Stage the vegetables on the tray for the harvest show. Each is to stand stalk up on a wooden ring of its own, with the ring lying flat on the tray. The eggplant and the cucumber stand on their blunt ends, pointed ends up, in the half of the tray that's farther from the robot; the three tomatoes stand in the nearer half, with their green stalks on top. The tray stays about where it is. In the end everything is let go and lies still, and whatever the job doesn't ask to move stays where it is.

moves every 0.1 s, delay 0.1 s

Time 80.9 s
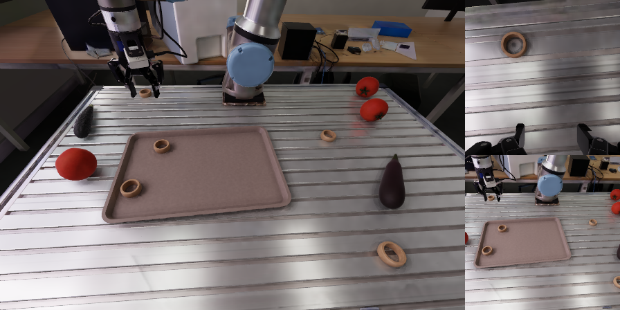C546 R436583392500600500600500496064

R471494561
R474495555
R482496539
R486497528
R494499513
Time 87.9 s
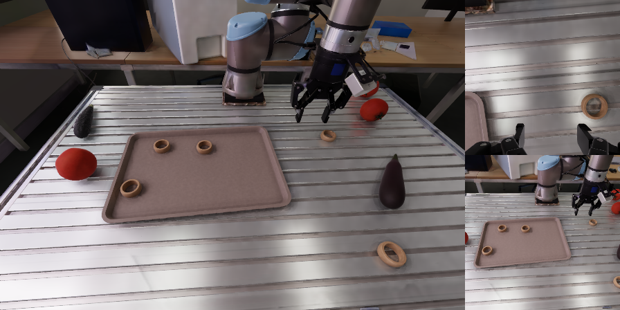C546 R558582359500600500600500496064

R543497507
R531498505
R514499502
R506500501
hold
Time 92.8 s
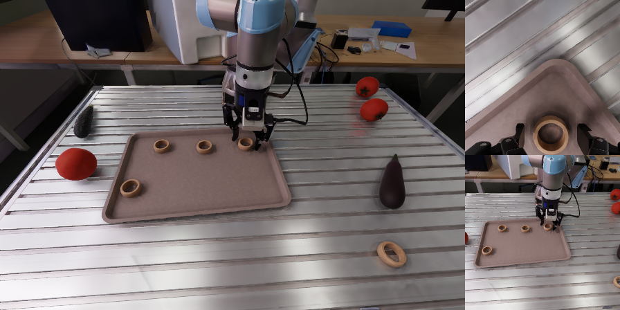C546 R512597352500600500585500447064

R515474483
R527476471
R541480454
R546485449
R551491443
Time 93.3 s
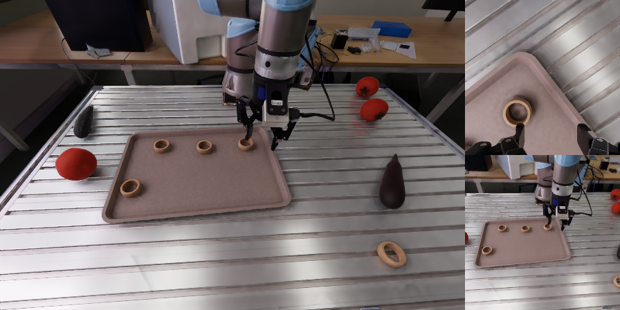C546 R523587339500600500585500447064

R551493444
R552495443
R551495444
R551496443
R551496444
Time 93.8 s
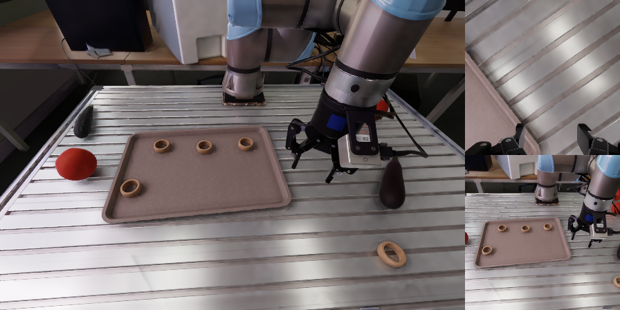C546 R546583313500600500585500447064

R551496443
R551496444
R547497448
R543497453
R531498466
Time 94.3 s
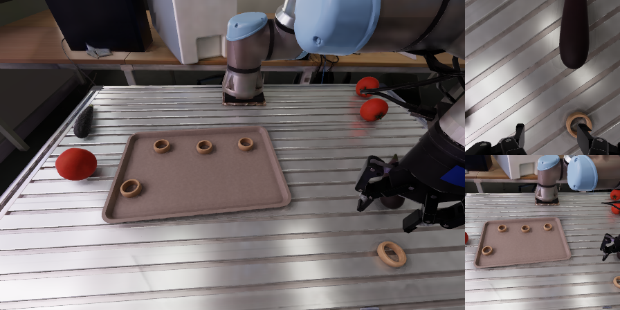C546 R568581287500600500585500447064

R523499475
R510501490
R505501495
hold
hold
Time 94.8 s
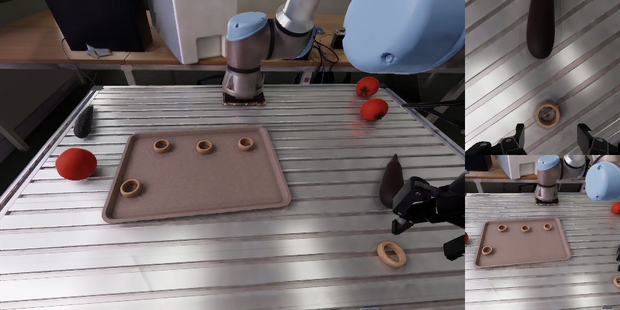C546 R575580279500600500585500447064

hold
R500513501
R499524502
R499539502
R499544501
R499538501
R499527501
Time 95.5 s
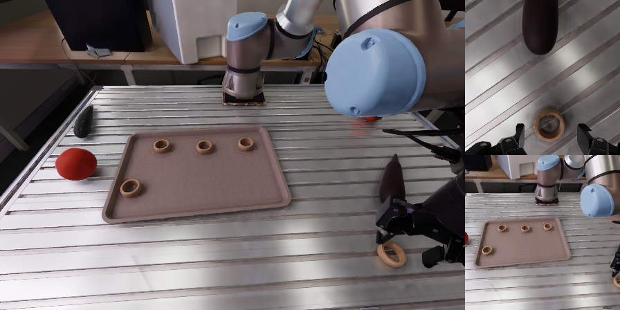C546 R575593279500600500585500447064

R499512501
R500506500
hold
hold
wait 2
R500500500500501499460
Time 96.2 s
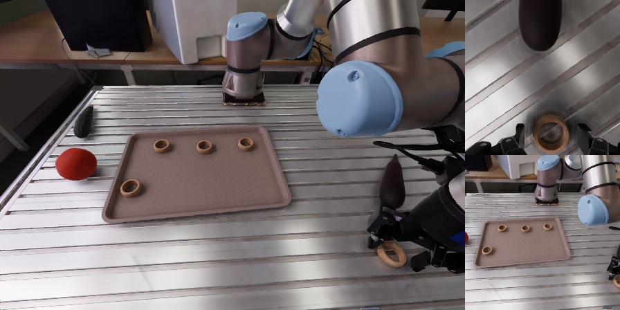C546 R575598279500600500585501447064

R500500500500501499460
R499500500500501500460
R499500500500500500460
R499490501500500500460
R499479501500500500460
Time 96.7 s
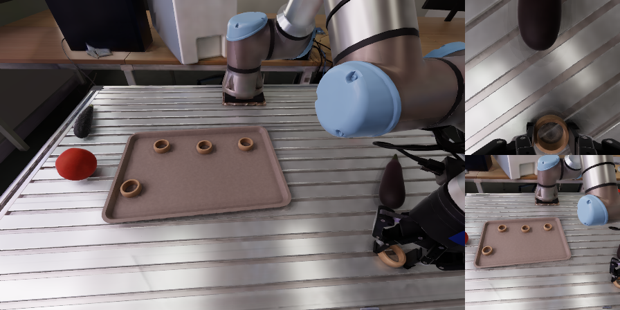C546 R575598279500600500584500446042

R484471508500500500460
R469470514
R448478525
R440484530
R433492533
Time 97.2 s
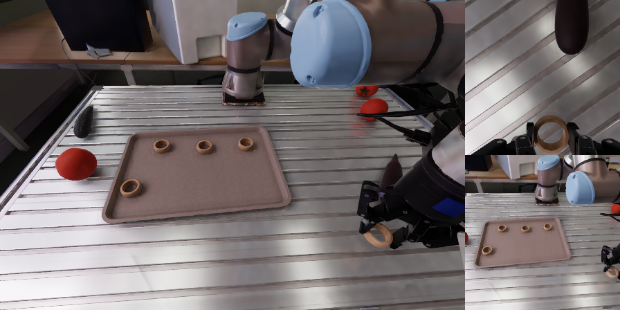C546 R562588286500600501585500447042

R433495533
R432498533
R432499532
R432500532
R432502533
